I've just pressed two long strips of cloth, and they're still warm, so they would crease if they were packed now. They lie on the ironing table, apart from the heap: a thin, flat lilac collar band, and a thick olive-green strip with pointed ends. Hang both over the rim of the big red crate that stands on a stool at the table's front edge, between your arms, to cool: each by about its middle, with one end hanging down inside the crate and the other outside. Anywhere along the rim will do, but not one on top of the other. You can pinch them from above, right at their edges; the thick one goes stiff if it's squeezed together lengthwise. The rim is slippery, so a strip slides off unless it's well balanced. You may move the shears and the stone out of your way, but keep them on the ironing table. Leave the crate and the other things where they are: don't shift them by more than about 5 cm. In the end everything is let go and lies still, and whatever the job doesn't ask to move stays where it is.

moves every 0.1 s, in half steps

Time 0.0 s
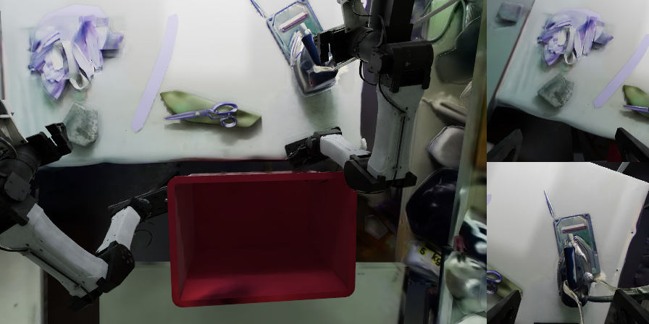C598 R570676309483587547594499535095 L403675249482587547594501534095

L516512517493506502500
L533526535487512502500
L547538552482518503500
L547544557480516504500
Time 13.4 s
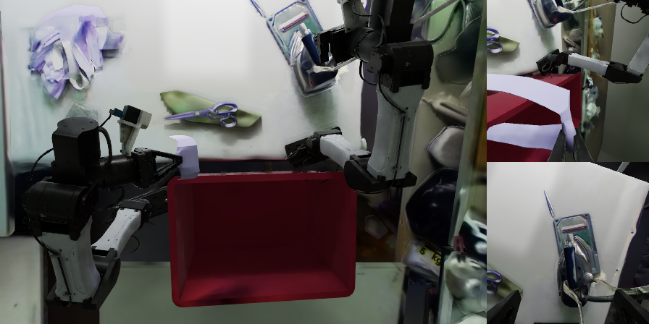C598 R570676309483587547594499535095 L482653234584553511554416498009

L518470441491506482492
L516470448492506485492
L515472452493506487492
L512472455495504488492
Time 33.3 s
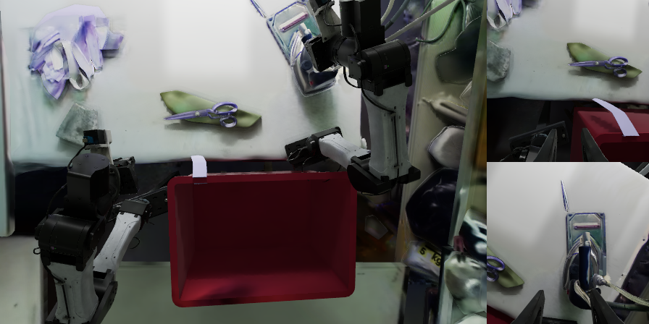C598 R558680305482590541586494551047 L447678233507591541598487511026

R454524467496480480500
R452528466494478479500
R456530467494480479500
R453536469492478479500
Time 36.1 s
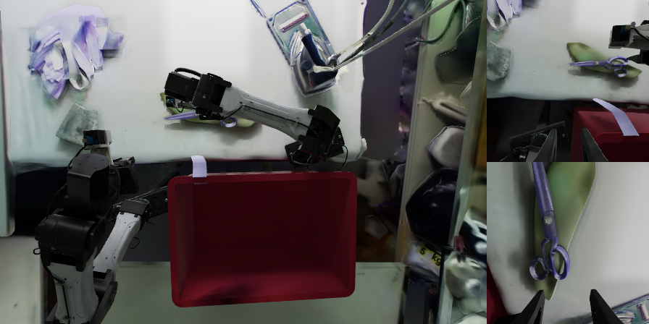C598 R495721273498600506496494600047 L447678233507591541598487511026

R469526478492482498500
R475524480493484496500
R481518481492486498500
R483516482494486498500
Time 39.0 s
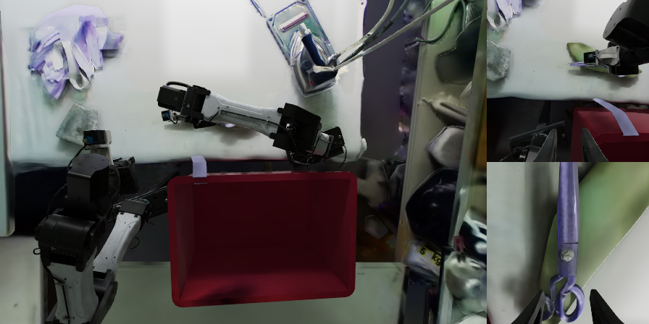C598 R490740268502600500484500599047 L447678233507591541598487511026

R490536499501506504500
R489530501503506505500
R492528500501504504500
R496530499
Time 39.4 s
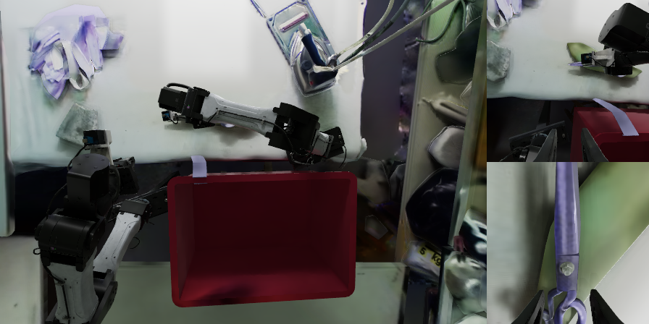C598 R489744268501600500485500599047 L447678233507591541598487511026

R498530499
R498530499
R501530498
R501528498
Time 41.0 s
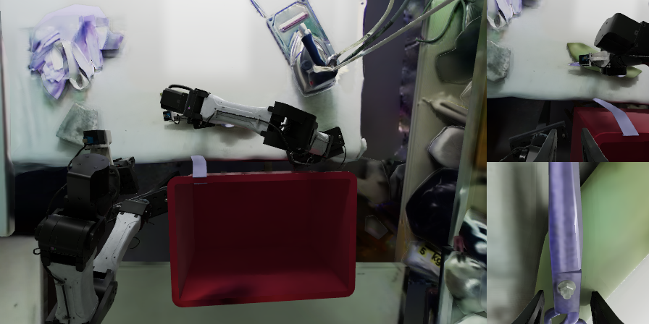C598 R489749267500600500486500599047 L447678233507591541598487511026

R503502499500500500460
R501502498500500500460
R502502501501500498473
R502500501501500498479
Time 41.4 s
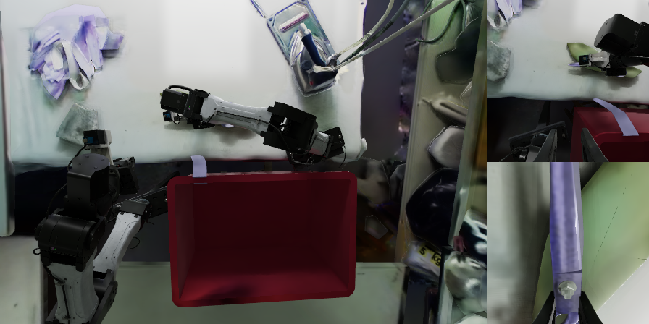C598 R489749267499600500486500599023 L447678233507591541598487511026

R501500503501500498479
R501500503500500500479
hold
hold
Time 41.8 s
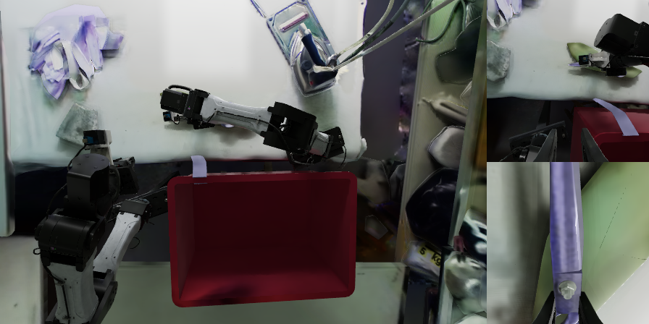C598 R489749267499600500486500599023 L447678233507591541598487511026

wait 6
R501476503
R501450503
R502424526500502500490
R503398549
R501408576501502503490
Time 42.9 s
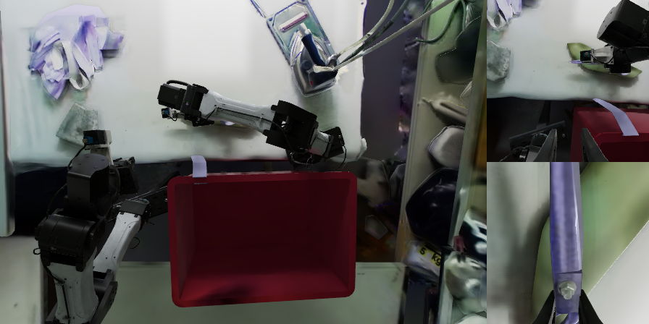C598 R488743271500600500488500599023 L447678233507591541598487511026

R507432590503502503490
R516458584
R517476581501498496490
R510478583
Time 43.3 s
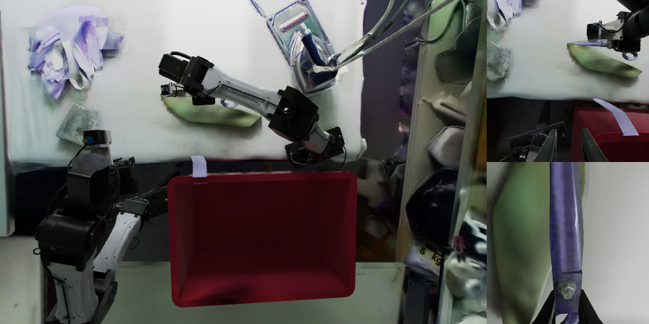C598 R490740285501600499492501600023 L447678233507591541598487511026

R505472585502496501490
R504480587503498503490
R505490585
R506496567
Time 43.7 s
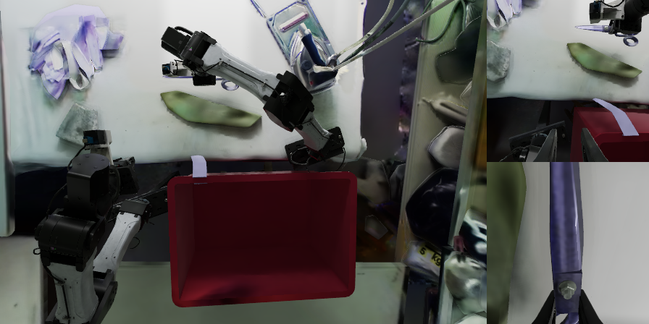C598 R491742299501600499494501600023 L447678233507591541598487511026

R503508545504494501490
R498512527503494503490
R492514518505494504490
R491514516505496506490
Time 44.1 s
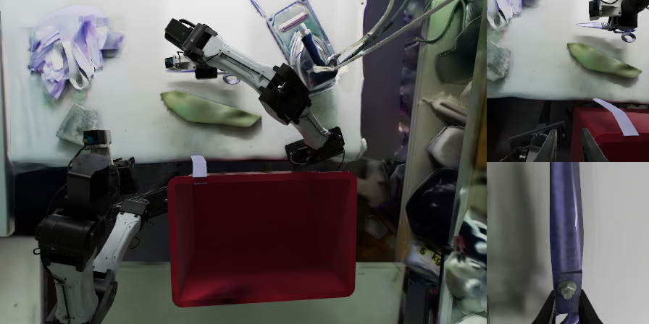C598 R492747303502600498493502600023 L447678233507591541598487511026

R494514513505496504490
R495508511505498504490
R491502508505496504490
R491500510505498506490
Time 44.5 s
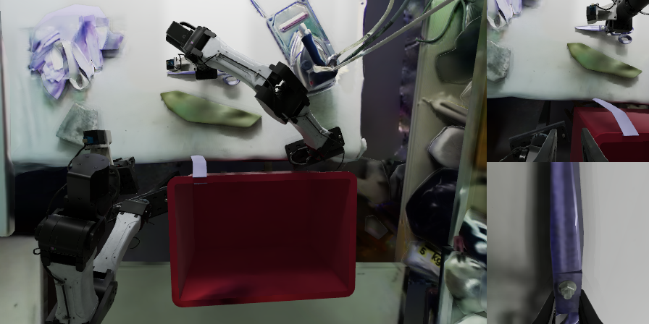C598 R492751303502600498493502600023 L447678233507591541598487511026

R493500510505498504490
R495500509505498504490
R496502507
R498500506
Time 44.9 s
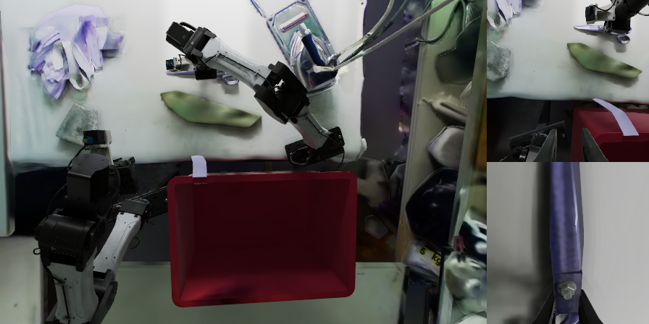C598 R491752303500600499493501600023 L447678233507591541598487511026

R498500506
R501498504
R501500504
R501500504
R501498504
R501498504
R501500504
R501500504
hold
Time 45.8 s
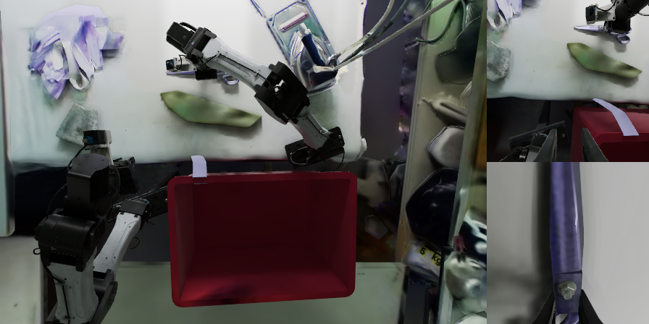C598 R491752303500600499492501600023 L447678233507591541598487511026

R499500502502498501521
R499500502500500500521
R499498502500500500518
R497496501
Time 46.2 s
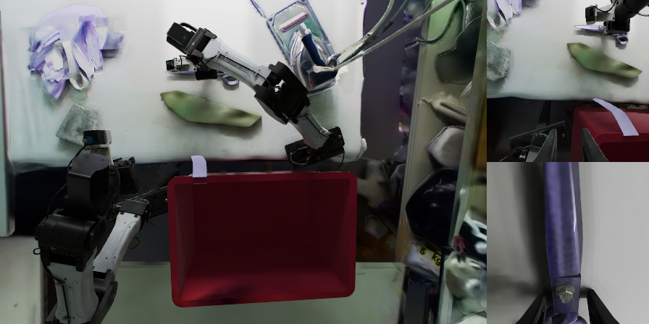C598 R491753304500600500491500600042 L447678233507591541598487511026

R498496499
R498496499
R498496499
R498496499
R497496501
R497496501
hold
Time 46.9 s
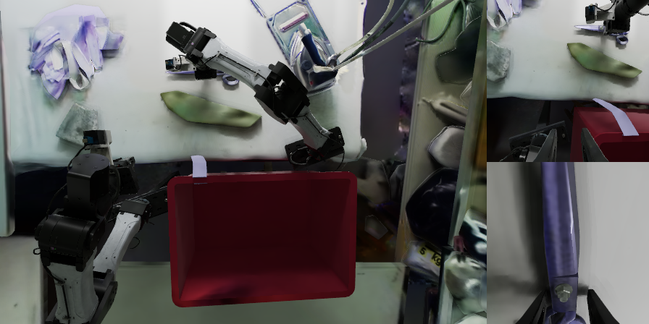C598 R491752304500600500491500600042 L447678233507591541598487511026

hold
hold
hold
hold
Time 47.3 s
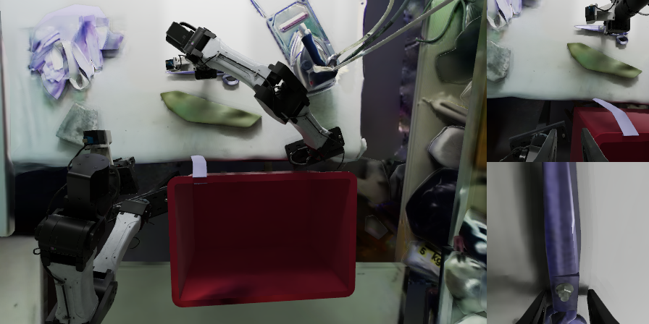C598 R491752304500600500491500600042 L447678233507591541598487511026

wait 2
R500472500
R500446500
R501408490
R507380479500502500500
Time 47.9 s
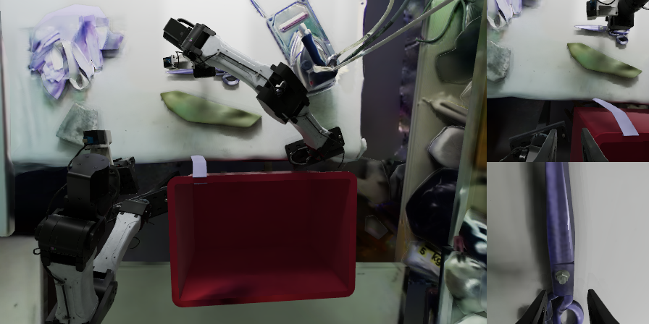C598 R490747304500600500491500600042 L447678233507591541598487511026

R516390448500506500500
R523400427501510503500
R522416410501510503500
R520442402501512503500
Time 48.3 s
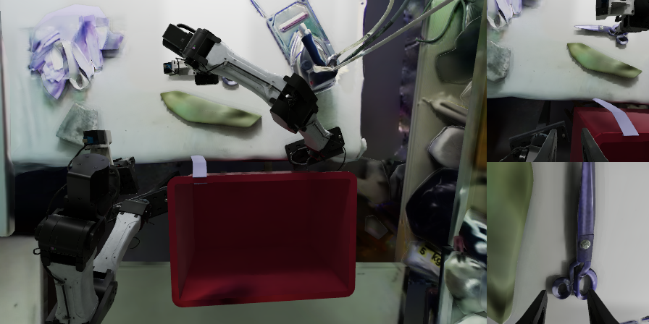C598 R493734295501600500494500600042 L447678233507591541598487511026

R518462403501514503500
R521474406501516503500
R513470412505518506500
R508468414505518510500
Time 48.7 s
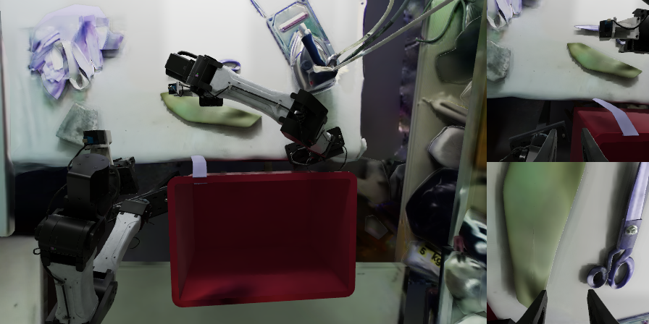C598 R497732280505600498498502600042 L447678233507591541598487511026

R506468420505518510500
R503472442505516510500
R500476452505514510500
R502480459503514509500
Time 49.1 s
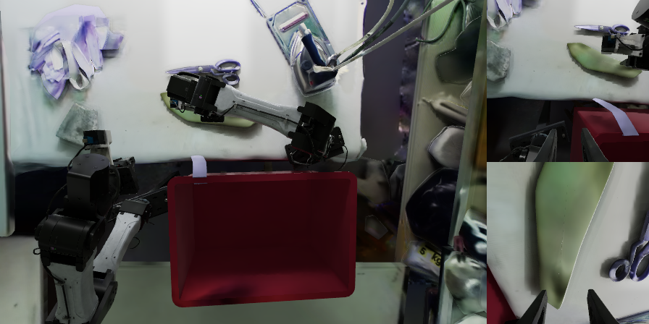C598 R498730270504600499503501600042 L447678233507591541598487511026

R505480458503512509500
R504478461503510509500
R502478467503508509500
R500480473503508509500
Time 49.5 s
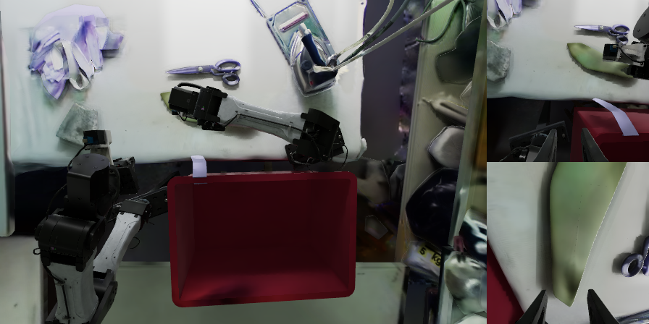C598 R499730265504600500507500600042 L447678233507591541598487511026

R501482475501506509500
R501482475501506509500
R501482475501506509500
R501482475503504509500
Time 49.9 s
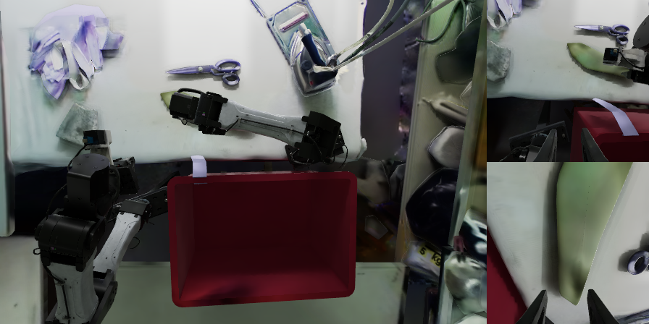C598 R500729262504600500508500600042 L447678233507591541598487511026

R502482482501504509500
R500484487501504509500
R498484493501504509500
R498484493501502509500
